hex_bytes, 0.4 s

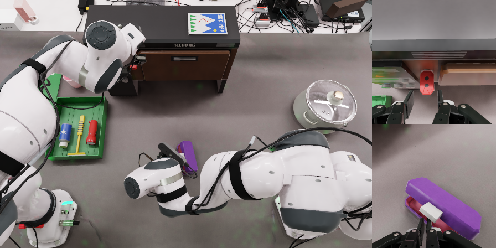R -8 978 242, 39 80 46, 77 -1 -63, 8. L -191 710 556, -1 88 47, 100 0 3, 40. Camera 1049, 3 92 39, 100 -3 0

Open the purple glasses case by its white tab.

9398ED83680880A7FDE8C8057F78F68008008008B9
